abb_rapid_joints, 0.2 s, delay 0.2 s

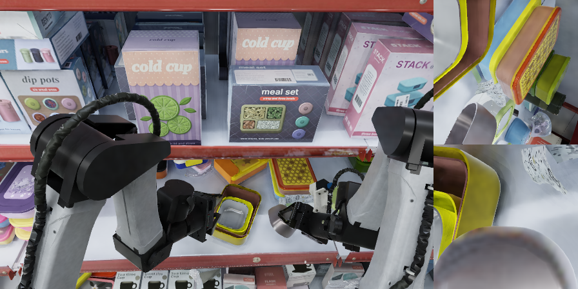R joints -17 128 29 42 -37 11, 330 -224 99, 58 45 -68, -9 -79 -60, 67. L joints -36 125 28 69 6 -103, 325 -27 171, 65 -60 -47, 52 -10 85, 47. Camera -84 -9 757, 73 -3 -68, -2 -100 1
T_ROB_R: MoveAbsJ [-16.9,127.8,28.6,41.5,-36.5,11.4], vmax, fine, tool0;
T_ROB_R: g_MoveTo 67.3;
T_ROB_L: MoveAbsJ [-36.1,124.9,27.9,69.2,6.3,-102.9], vmax, fine, tool0;
T_ROB_L: g_MoveTo 46.6;

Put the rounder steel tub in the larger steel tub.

T_ROB_R: MoveAbsJ [-10.8,129.6,27.0,59.9,-52.4,57.1], vmax, fine, tool0;
T_ROB_R: g_MoveTo 55.2;
T_ROB_L: g_MoveTo 45.6;
